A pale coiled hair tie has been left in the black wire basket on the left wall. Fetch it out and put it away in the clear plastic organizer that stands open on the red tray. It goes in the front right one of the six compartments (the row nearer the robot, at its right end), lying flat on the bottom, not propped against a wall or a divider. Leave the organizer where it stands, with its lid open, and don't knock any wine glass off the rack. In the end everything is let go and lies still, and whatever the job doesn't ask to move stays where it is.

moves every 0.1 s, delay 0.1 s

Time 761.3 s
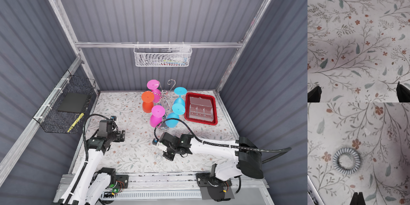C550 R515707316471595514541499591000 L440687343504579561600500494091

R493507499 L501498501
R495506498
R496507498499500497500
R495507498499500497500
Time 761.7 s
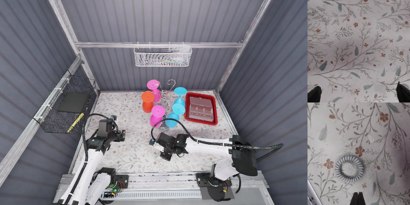C550 R512708316471595513539499592000 L440686344505578562600500493091

R495507498499500497500
R499506499499501497500
R502504499499501497500
R503503500
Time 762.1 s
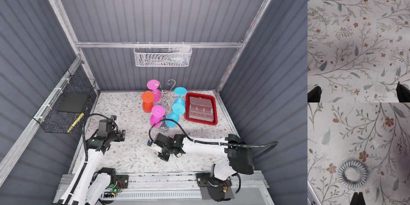C550 R509709316472595512538499592000 L440686344505578562600500493091

R504504500499502498500
R505505499499501497500
R506505499499501497500
R506505499499501497500
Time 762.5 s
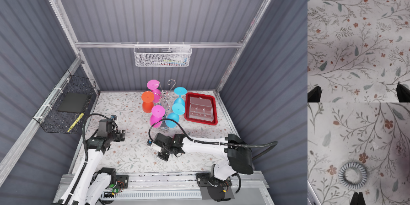C550 R509709316471595513538499592000 L440686344505578562600500493091

R506504499499501497500
R506503499
R505503499
R504502499
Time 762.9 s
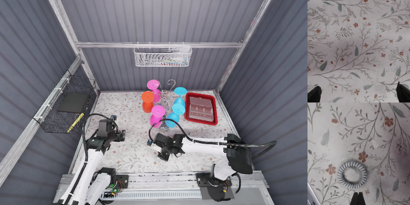C550 R510709316473596512539499592000 L440686344505578562600500493091

R503502499
hold
hold
hold
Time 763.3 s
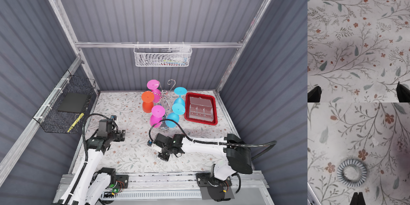C550 R510710316474596512539499592000 L440686344505578562600500493091

R496505498499499499500
R492510496499498498500
R489517495498497496500
R486517495498496496500
R486511497499497498500
R489508499499498499500
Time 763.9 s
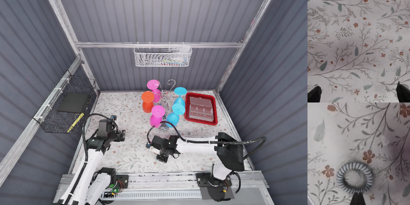C550 R509716314481598509537499593000 L440686344505578562600500493091

R491506499
R492506500500499500500
R492504500
R492504500500499500500
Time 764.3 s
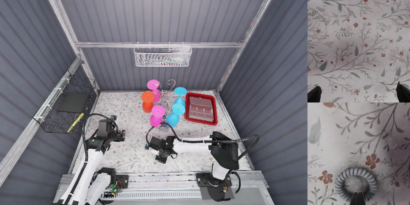C550 R509720314485599507537499593000 L440686344505578562600500493091

R492504501500499500500
R493506500
R494506500499499499500
R495504499
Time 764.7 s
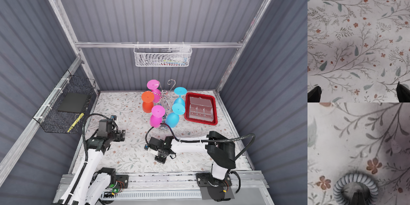C550 R509721314486599507537499593000 L440686344505578562600500493091

R495504499
R497504499
R497504498
R497504498
R497504498
R497504498
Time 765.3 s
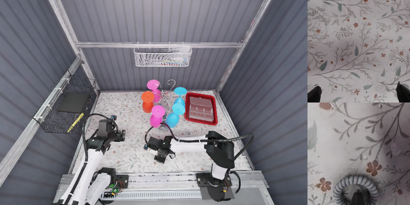C550 R508721314486599506537499593000 L440686344505578562600500493091

R498504498
R498504498
R498504498
R498504498
R498504499
R498504499
R498504499500499501528
R498504499500499501528
R499504497499499501518
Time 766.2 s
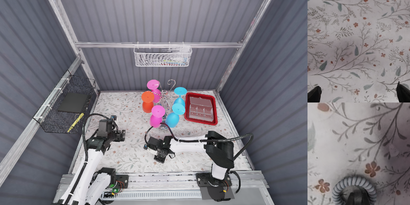C550 R508721315487599508537498593013 L440686344505578562600500493091

R500504497499499500510
R500504497499499500510
R500504497499499500510
R500504497499499500509
R500504497499499500509
R500504497499499500509
R500504497499499500509
R500504497499499500509
R500504497499499500509
R500504498499499500509
R500504497499499500509
R500504497499500500509
R500504497499500500509
R500504497499499500509
R500504497499499500509
R500504497499499500509
R500502498499499500509
R500501499499499500509
R500501499499499500509
R500501498499500500509
R500501498499500500509
R500501499499499500509
R500501499499499500509
R500501498499499500509
R500501498499500500509
R501497498499500501509
R501493498500499502509
R504486497501499505509
R506479496502499507509
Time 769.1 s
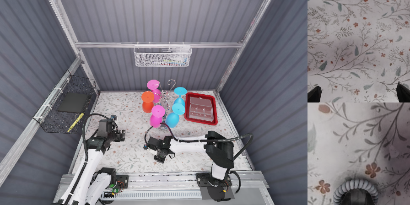C550 R507721315486599508537498593017 L440686344505578562600500493091

R509474494503499510509
R511468494503500511509
R505469497503500510509
R499474500503500509509
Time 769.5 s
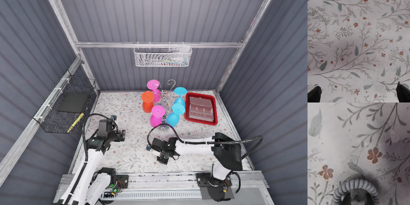C550 R511718312481598509536499593017 L440686344505578562600500493091

R498482501502500506509
R499486501501500504509
R500486501501500504509
R499486501502500504509
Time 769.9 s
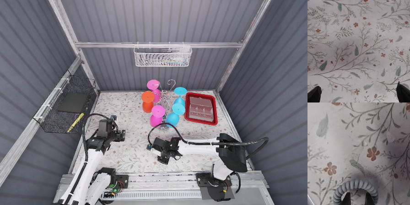C550 R511716312478597509536499593017 L440686344505578562600500493091

R500487501502500504509
R501490501501500502509
R502496500500500500509
R502501500500500499509
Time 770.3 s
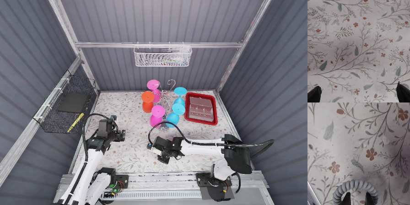C550 R510713313474596511536499593017 L440686344505578562600500493091

R502502500500500499509
R502501500500500499509
R502502500500500499509
R502501500500500499509
R501501500500500499509
R501501500500500499509
R500501500500500499509
R500501500500500500509
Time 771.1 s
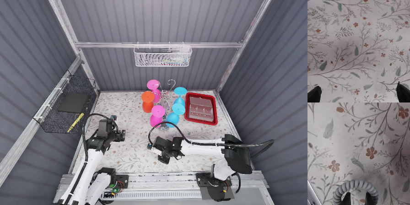C550 R510713312475596511536499593017 L440686344505578562600500493091

R499501500500500500509
R499501500500500500509
R509493499501501503509
R519485498502502505509
R530478499503505508509
R532471502505508511509
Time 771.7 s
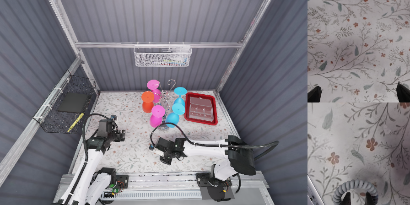C550 R516711311473595512536499593017 L440686344505578562600500493091

R536472505505510510509
R526483505503508506509
R528488508503511505509
R533492510503514504509
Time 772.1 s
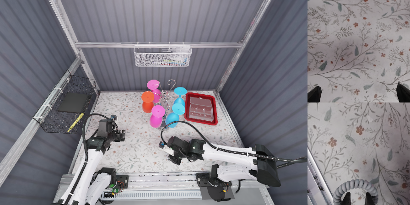C550 R524703311464592517542499591017 L440686344505578562600500493091

R538491510504516505509
R540488514505518506509
R540489517505520505509
R534495515503518503509
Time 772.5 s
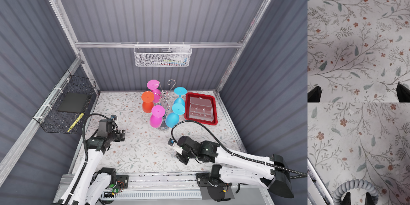C550 R536699314461588527556499583017 L440686344505578562600500493091

R534496516502519502509
R536496518502521502509
R530497515502518501509
R531496516502519501509
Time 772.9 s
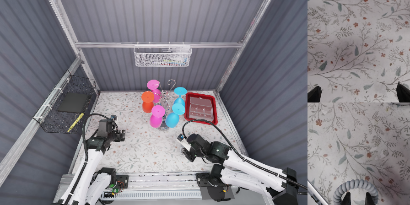C550 R546698318464586535569499572017 L440686344505578562600500493091

R533496519501520501509
R539496524501525501509
R539495525501525501509
R536495524501524500509
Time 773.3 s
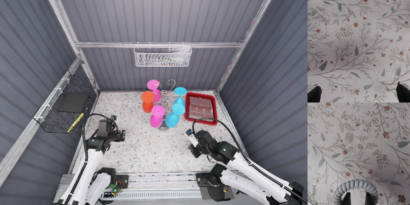C550 R558696325473585545585500553017 L440686344505578562600500493091

R535494526501524500509
R533490529501523500509
R533487533501523501509
R522487528502517501509
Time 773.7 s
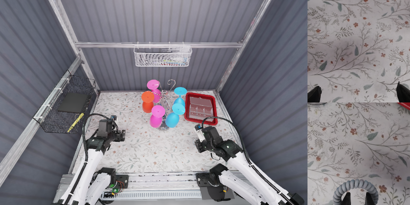C550 R570696332486587548596499528017 L440686344505578562600500493091

R520486530502515501509
R520485535502514501509
R521483537503515502509
R520483542503514502509
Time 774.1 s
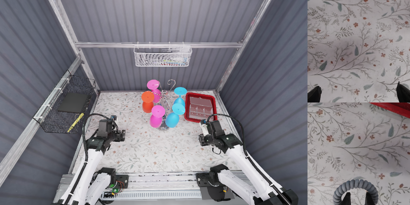C550 R576695337495589546599499513017 L440686344505578562600500493091

R519485543502512502509
R521482548502513502509
R521483551502512501509
R520486551501511501509
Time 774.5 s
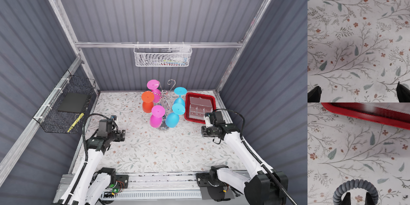C550 R584694350502592540600499497018 L440686344505578562600500493091

R521488551501511501509
R515489538502508501509
R516491536502507501509
R518492538502507501509
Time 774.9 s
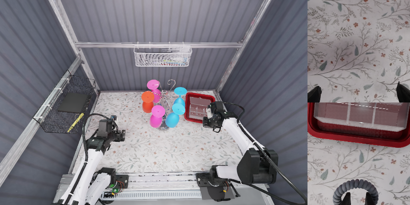C550 R589692361505593537599499489018 L440686344505578562600500493091

R523493545501508501509
R517495534501506501509
R516497532501504501509
R518497534500503501509
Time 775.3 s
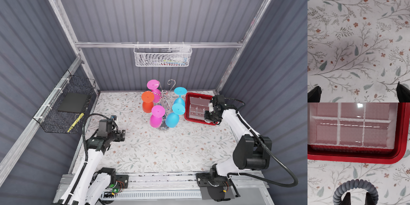C550 R594692371507593535599499483018 L440686344505578562600500493091

R522498540500504501509
R518500531500503500509
R514501524500501500509
R512499521500500500509
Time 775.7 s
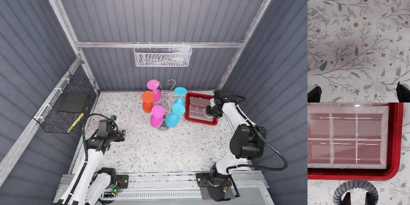C550 R600693381508594534598500479018 L440686344505578562600500493091

R513498523501500500509
R513500520501500500509
R510501515500500500509
R509500514500500500509
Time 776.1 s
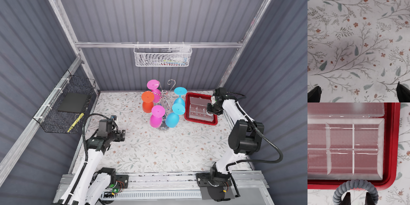C550 R603693386508594534598499479018 L440686344505578562600500493091

R508499514500500500509
R508500512501500500509
R508500512501500500509
R508500511501500500509
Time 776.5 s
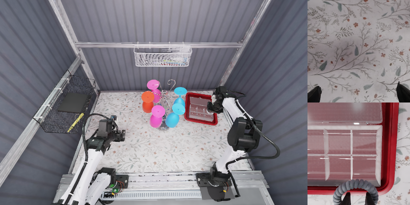C550 R604693389508594533598499479018 L440686344505578562600500493091

R507499511501500500509
R506499508501500500509
R505499506501500500509
R504499505501500500509
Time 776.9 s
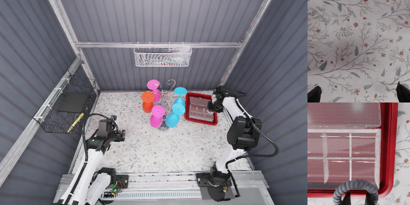C550 R605694390508594533598499479018 L440686344505578562600500493091

R504499505501500500509
R504499505500500500509
R504499505500501500509
R502500503500500500509
R501500500500500500509
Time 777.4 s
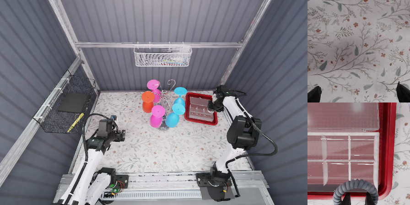C550 R606693392508594534598499478018 L440686344505578562600500493091

R500500500500500500509
R500500500500500500509
R501506499499500500509
R503512499497500501509
R504520499495500501509
R504526499493500501509
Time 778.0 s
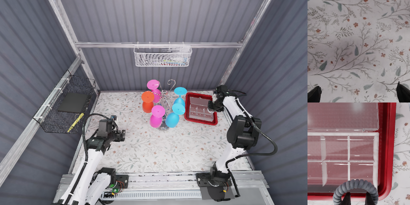C550 R607695392508594533598499478018 L440686344505578562600500493091

R502525499494500501509
R500517499496500501509
R500512499497500501509
R501511500498500501509
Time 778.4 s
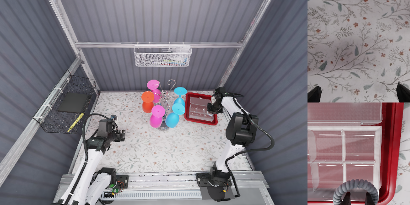C550 R608701391507596526598499478018 L440686344505578562600500493091

R501512500497500501509
R500513500497500500509
R500511500497500500509
R500510501498500500509
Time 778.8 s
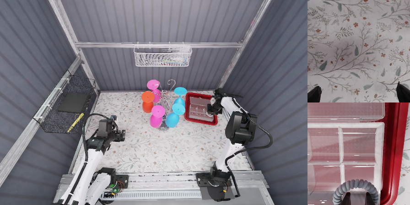C550 R608705391506597523598499478018 L440686344505578562600500493091

R500507501499500500509
R500504501499500500509
R500502501500500500509
R500501502500500500509
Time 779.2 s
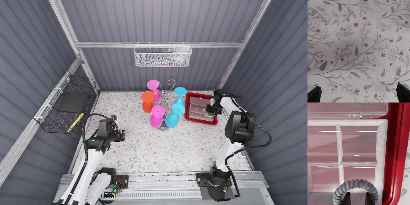C550 R608707391506598521598499478018 L440686344505578562600500493091

R500501501500500500509
R500501501500500500509
R500501501500500500509
R500501501500500500509
R500501501500500500509
R500500501500500500509
R500499501501500500509
R500499501501500500509
R500500500500500500509
R500500500500500500509
R500504500499500500509
R501509500498500500509
R501513499497500500509
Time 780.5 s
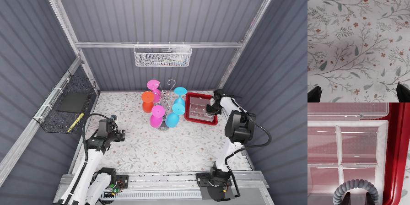C550 R608708391505598521598499478018 L440686344505578562600500493091

R501515499497500500509
R502514498497500501509
R502513497497500501509
R502513496496500501509
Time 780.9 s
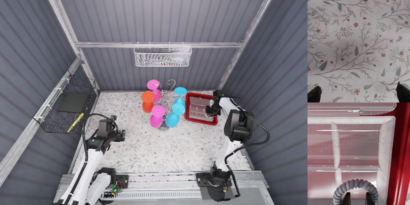C550 R608711391505598518598499478018 L440686344505578562600500493091

R502514496496500501509
R501514496496499501509
R500512497497499500509
R500511498497499500509
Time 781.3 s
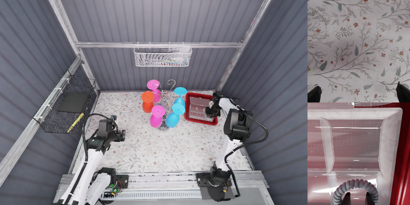C550 R609715390504599515598499478018 L440686344505578562600500493091

R500511499497500500509
R500512500497500501509
R500511501498500501509
R500507500499500500509
